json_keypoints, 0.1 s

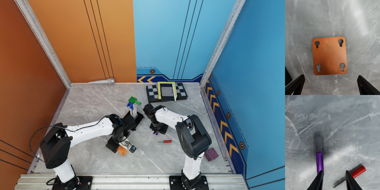R 287 -185 48, 11 -25 -96, -45 -88 18, 37. L 194 74 72, 2 7 -100, -83 56 3, 89. Camera -126 -66 896, 64 0 -77, 0 -100 0
{"right": {"points": [273.7, -154.4, 162.9, 299.6, -159.8, 42.5, 274.3, -209.4, 52.6]}, "left": {"points": [191.7, 65.5, 191.5, 148.4, 104.2, 73.2, 239.0, 43.5, 70.5]}}

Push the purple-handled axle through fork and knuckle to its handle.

{"right": {"points": [270.7, -153.4, 174.4, 300.9, -159.6, 54.9, 273.8, -209.8, 64.6]}, "left": {"points": [180.2, 47.6, 195.6, 154.6, 109.3, 81.6, 247.6, 50.4, 82.1]}}
